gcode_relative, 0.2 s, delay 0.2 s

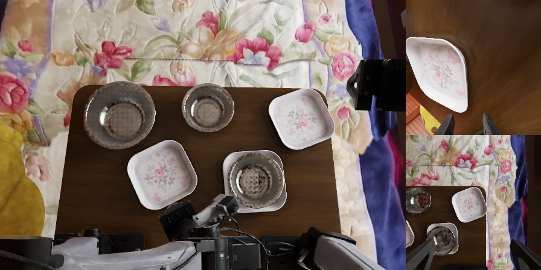R 271 -272 314, 45 2 -89, -1 -100 -3, 92. L 79 55 65, 41 25 -88, -78 -40 -48, 35. Camera 64 7 747, 27 -1 -96, 1 -100 1

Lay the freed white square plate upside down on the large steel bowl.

T2 G91 G1 X0.4 Y0.5 Z-0.4 A0.0 B-0.1 C-0.2 S36.4
